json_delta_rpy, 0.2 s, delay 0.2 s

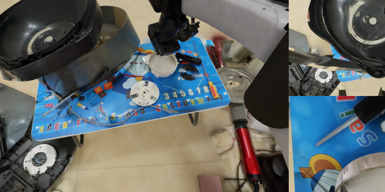R 494 -27 52, 27 13 -96, -87 -40 -29, 5. L 279 353 313, 46 0 -89, 0 -100 1, 92. Camera 105 2 453, 46 3 -89, 3 -100 -2

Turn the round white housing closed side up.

{"right": {"position": {"x": 1.0, "y": 0.8, "z": 13.8}, "rotation": {"roll": 4.0, "pitch": -7.0, "yaw": 1.9}, "grip": 0.01}}
